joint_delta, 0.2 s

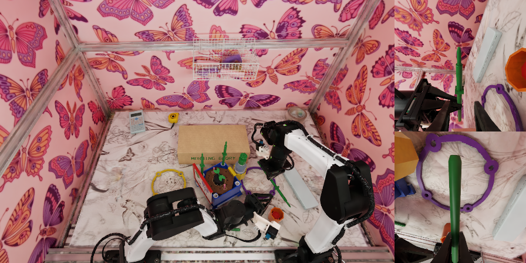R joints 15 100 80 -77 -3 -3, 274 -217 104, -14 2 -99, 32 -95 -6, 9. L joints -73 121 49 67 -11 83, 182 -191 107, 46 -88 -9, -15 2 -99, 30. Camera -128 62 880, 64 1 -77, 0 -100 -1

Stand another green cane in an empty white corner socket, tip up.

R500500500500500500491 L508530564463509498499
